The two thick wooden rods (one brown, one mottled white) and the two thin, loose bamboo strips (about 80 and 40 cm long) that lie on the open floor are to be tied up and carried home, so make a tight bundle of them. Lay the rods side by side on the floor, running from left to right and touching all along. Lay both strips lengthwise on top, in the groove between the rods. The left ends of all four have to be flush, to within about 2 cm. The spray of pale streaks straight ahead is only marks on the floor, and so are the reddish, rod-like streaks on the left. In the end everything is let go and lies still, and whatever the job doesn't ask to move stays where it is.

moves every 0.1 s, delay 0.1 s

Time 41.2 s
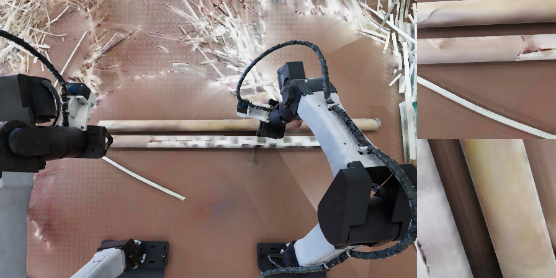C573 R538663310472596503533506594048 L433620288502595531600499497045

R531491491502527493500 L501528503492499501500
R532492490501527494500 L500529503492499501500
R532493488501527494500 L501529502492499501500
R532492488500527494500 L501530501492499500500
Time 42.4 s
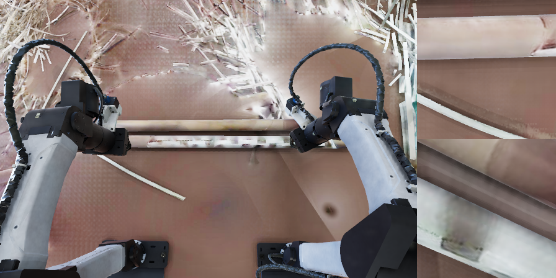C573 R567661299494600507591503541048 L435645290501599510600499498045

R526494481496524497500 L501526497492499501500
R520494484497519497500 L501520497493499501500
R517494487498516497500 L501516496494499500500
R514493489499513498500 L501513496495499500500
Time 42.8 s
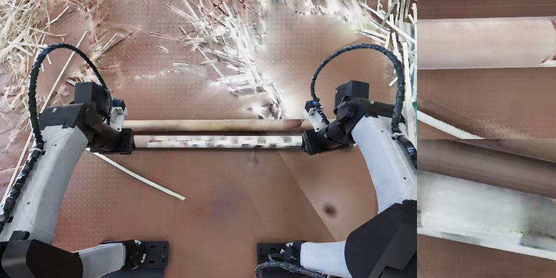C573 R575661294497600502598502519048 L435652291501600505600499499045

R513493491500511498500 L501512495495499500500
R511493493500510498500 L501512494495499500500
R510493494500509498500 L501512493495499500500
R507493496501506498500 L501510493495499501500
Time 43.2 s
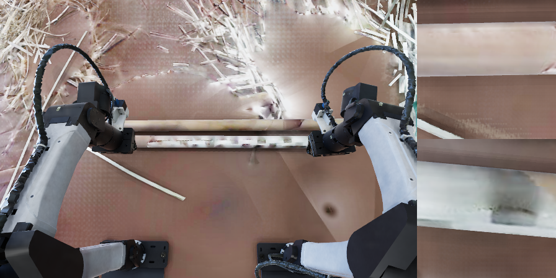C573 R579661291498600499600502507048 L435654292501600504600499499045

R509492497501506498500 L501509493495500501500
R510492497501506498500 L501510493495500501500
R509492498502505498500 L501510493495500500500
R506493499502503498500 L501509493495500500500
